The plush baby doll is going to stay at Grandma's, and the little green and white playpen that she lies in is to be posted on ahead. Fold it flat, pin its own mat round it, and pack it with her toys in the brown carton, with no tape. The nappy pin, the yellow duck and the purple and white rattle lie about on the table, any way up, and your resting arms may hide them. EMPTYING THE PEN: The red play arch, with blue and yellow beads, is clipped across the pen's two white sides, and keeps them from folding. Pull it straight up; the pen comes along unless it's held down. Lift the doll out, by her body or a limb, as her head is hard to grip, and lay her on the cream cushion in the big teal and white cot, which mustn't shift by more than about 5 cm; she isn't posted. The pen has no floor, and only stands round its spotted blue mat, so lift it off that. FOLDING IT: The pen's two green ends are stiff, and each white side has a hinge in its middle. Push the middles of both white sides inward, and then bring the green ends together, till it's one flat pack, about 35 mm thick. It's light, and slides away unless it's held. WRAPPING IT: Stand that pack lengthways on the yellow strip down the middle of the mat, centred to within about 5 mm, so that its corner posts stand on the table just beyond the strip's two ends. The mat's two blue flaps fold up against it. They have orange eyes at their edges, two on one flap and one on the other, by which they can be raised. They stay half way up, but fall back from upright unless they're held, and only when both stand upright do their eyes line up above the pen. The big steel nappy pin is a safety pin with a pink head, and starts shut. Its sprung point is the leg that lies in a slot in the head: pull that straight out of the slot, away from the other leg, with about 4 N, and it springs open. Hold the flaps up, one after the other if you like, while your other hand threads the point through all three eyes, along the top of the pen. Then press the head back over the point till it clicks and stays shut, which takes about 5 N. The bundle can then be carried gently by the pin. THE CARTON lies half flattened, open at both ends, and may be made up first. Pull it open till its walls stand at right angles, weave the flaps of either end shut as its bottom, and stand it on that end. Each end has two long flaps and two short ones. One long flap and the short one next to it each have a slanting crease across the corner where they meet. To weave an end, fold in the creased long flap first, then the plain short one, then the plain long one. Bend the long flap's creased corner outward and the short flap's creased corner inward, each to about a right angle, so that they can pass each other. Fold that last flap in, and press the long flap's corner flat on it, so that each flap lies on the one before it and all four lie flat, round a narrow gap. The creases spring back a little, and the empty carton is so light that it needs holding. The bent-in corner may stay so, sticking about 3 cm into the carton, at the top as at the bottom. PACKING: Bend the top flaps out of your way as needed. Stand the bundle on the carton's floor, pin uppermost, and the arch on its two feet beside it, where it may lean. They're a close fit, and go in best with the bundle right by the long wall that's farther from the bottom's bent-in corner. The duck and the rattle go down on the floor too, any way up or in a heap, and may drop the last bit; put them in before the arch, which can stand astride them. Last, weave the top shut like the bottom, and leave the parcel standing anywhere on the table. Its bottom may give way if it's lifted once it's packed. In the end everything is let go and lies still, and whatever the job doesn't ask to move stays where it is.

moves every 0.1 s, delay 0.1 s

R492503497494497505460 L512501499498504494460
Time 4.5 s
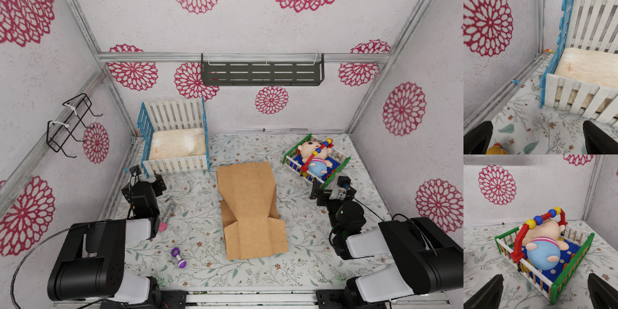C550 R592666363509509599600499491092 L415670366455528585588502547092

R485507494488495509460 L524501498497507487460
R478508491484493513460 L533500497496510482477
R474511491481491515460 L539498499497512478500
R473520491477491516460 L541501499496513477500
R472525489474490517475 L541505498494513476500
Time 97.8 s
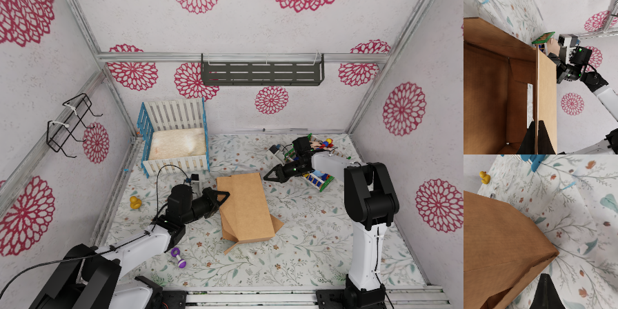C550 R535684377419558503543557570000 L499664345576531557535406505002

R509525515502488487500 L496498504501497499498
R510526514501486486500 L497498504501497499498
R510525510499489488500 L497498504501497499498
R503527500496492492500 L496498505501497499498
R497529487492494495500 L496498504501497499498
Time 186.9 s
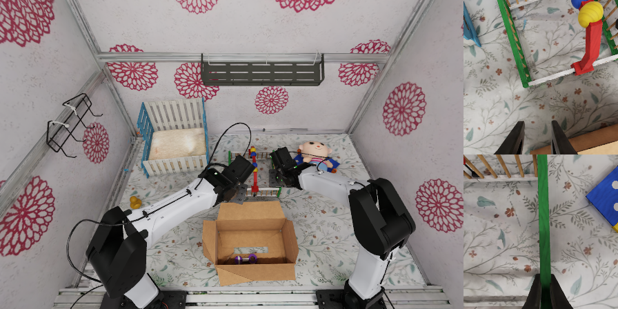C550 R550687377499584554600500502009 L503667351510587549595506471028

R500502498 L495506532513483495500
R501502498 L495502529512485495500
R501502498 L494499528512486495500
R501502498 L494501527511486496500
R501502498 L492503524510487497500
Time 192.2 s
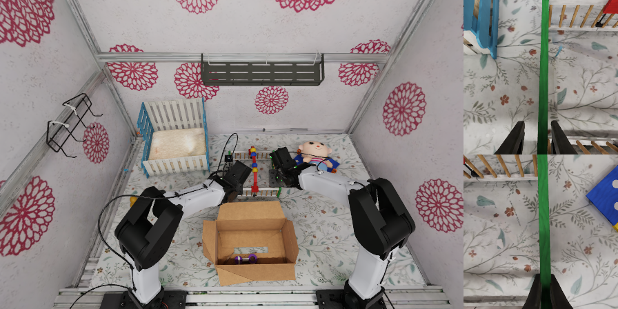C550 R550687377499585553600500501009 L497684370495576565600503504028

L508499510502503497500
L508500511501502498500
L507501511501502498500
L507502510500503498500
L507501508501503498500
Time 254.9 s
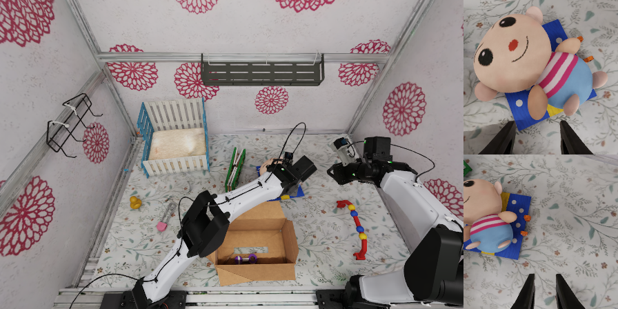C550 R594661369476578558593501536024 L549676364512583555597501476044

L498503506502515502495
L499500506503518502500
L502493511503514499500
L505486514504510496500
L508484514504506494500
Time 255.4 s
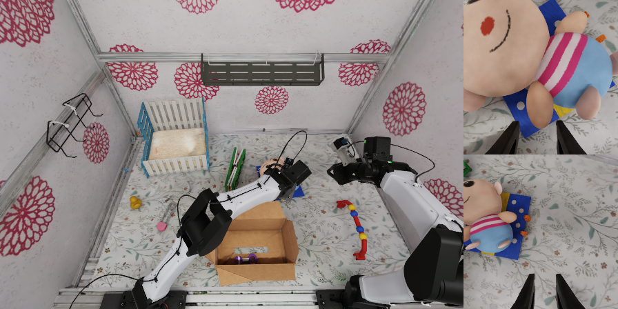C550 R594661369477578558593501536024 L547684364513584552593509463038

L508488511503504494500
L507491510502503495500
L506495510501503495500
L506497511501502496500
L505502511501502496500
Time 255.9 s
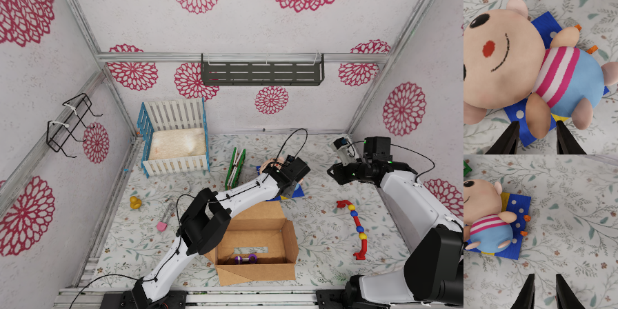C550 R594661369477578558593501536024 L549682367517583554592507461038

L505503510501502497500
L503503508500502497500
L503502506
L502500506
L502500506
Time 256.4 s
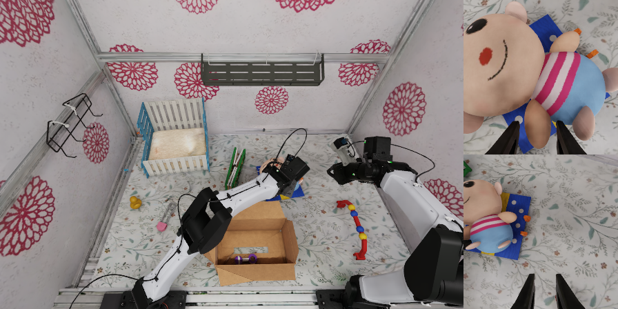C550 R594661369477578558593501536024 L550683368518582554592507460038

L502500506
L502500506
L502500506
L502500505
L501500503
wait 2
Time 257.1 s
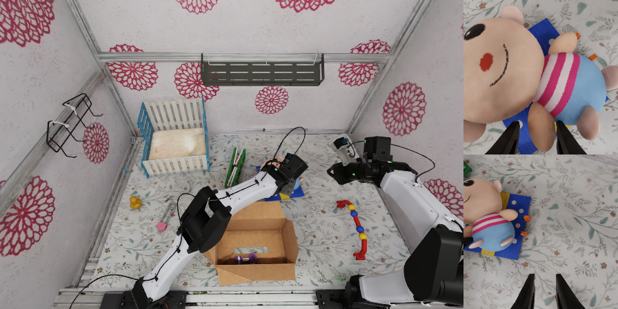C550 R594661369477578558593501536024 L550683370520582554591504459038

hold
hold
hold
L500501499500500501462
L500501499500500501462
L500501499500500501478
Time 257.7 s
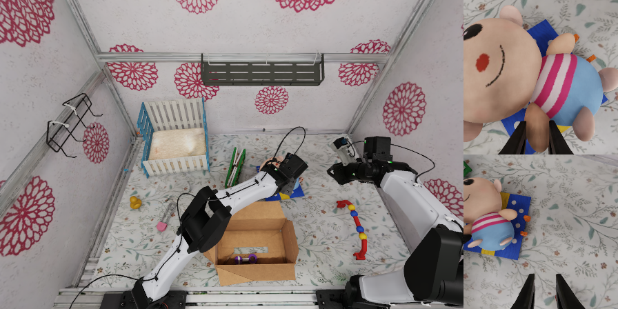C550 R594661369477578558593501536024 L550683370521582554591504459021

L500500499500500501482
L500500499500500501483
L500499499500500501483
L500491499
L499482499
L499475499
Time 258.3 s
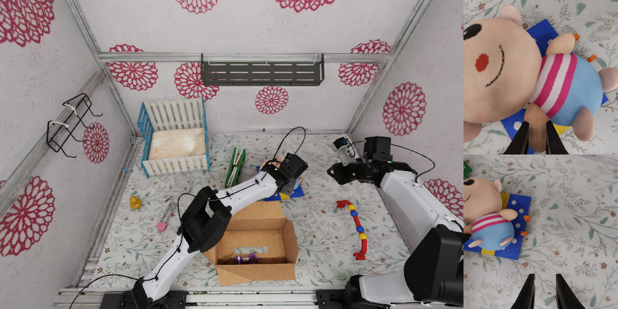C550 R594661369477578558593501536024 L550683370520582554591504459017

L498470498
L497469498
L495471497
L490470497500500501490
L485470497
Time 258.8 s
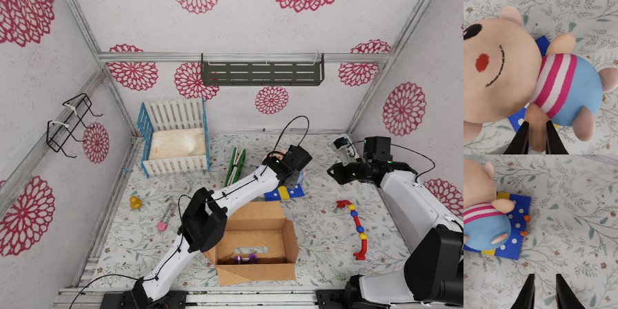C550 R594661369477578558593501536024 L551672371522581555591503459017

L477468498500500502490
L473455500502499500490
L470441502505500497490
L468431501507500496490
L467431500507500496490
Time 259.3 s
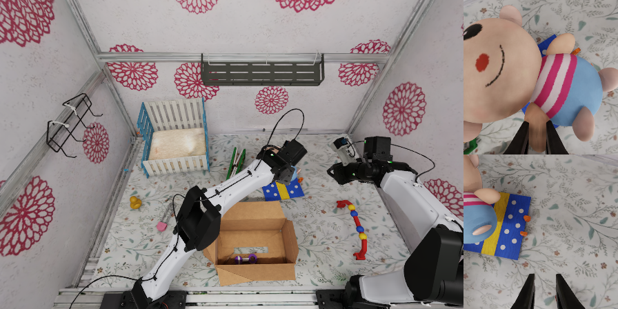C550 R594661369477578558593501536024 L544666372519582554591506459017

L468436500507501496490
L476456497504501498490
L484473495
L492483493
L496486492
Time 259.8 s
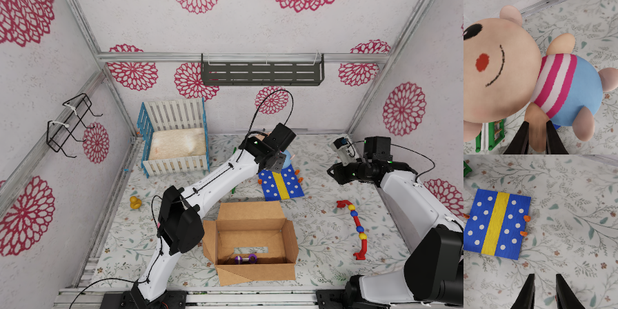C550 R594661369477578558593501536024 L536651374521578559592505460017

L496485493
L496485494
L497485494
L497485494
L496485494
L497484494
L497484494
L496485494
L497484494
L497484494
L497484494
L497484494
L497484494
L497484494
L497484495
L498485495
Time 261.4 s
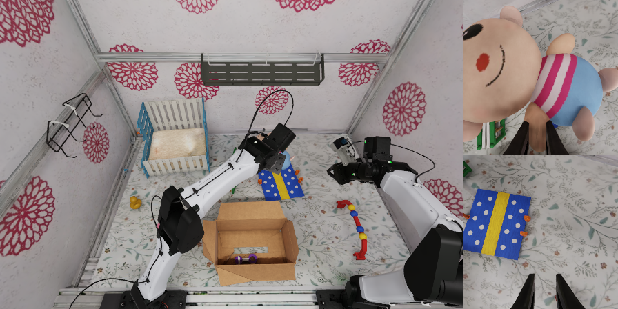C550 R594661369477578558593501536024 L535651373521579558591506460017

L499490497
L500496498
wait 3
L500498499
L500498500
L499497500
R500500500500500500540 L499482500502499498490
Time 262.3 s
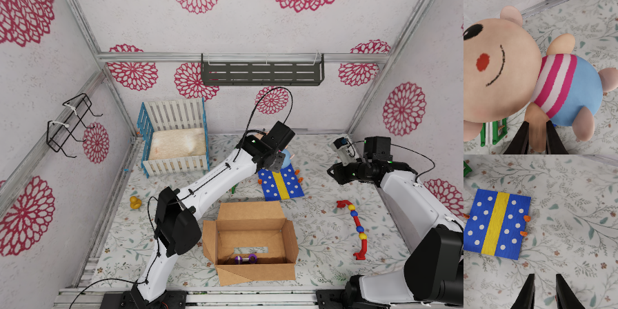C550 R594661369477578558593501536024 L535648372522578559591505460017

R500500500500500500540 L499467499503499497490
R500500500500500500540 L500458500504498496490
R500500501500500500529 L490457506505498495490
R500500500500500500520 L477472510503498498490
R500500500500500500506 L471487509
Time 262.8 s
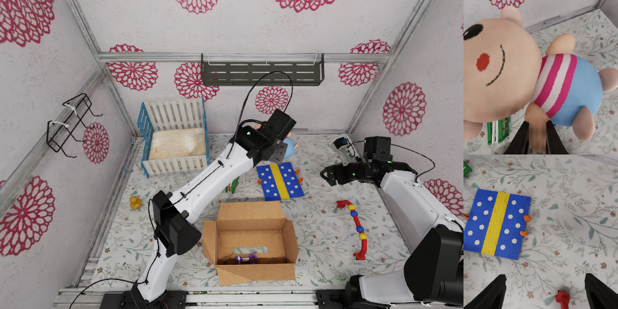C550 R594661369477578558593501536088 L535635372526573563592502460017

L463487514501498501490
L460482515
L460480515503500500490
L474481513504500499490
L474484512503501499490
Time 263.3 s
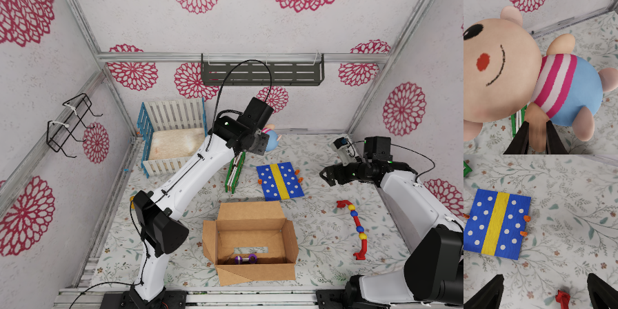C550 R594661369477578558593501536091 L521630377523574564593504463017

L474486513503501499490
L468485516503502499490
L473486515503501498490
R486502503500503500500 L473483514504501498490
R472505506500506500500 L475482513504502498490
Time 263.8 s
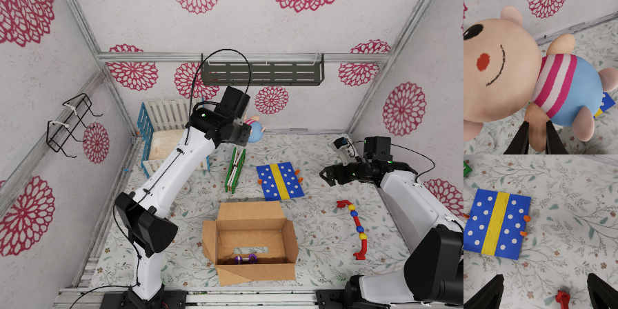C550 R594661369477578558593501536091 L506624382521572566593505465017

R459508507501508500500 L470481515504502498490
R468509504500508501500 L475484514504501498490
R473512503500511501500 L473483514504501498490
R473511505500513501500 L474482513504502498490
R466514507500514500500 L470480514504502498490
